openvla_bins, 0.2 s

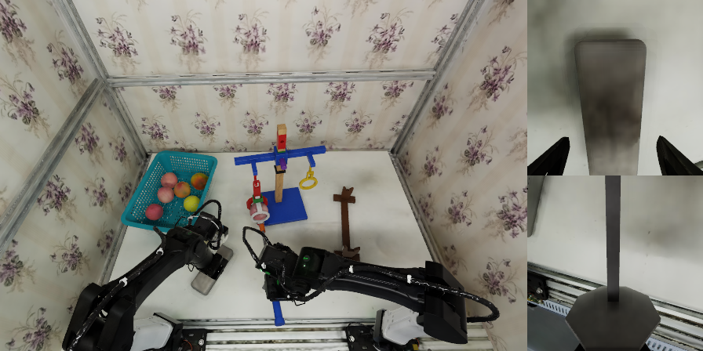R 31 337 768, -29 60 75, 95 10 29, 20. L -172 291 874, 9 52 85, 87 37 -32, 80. Camera 923, -1 -63 -78

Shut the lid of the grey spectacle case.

128 128 128 128 128 128 23 129 125 127 129 129 128 215
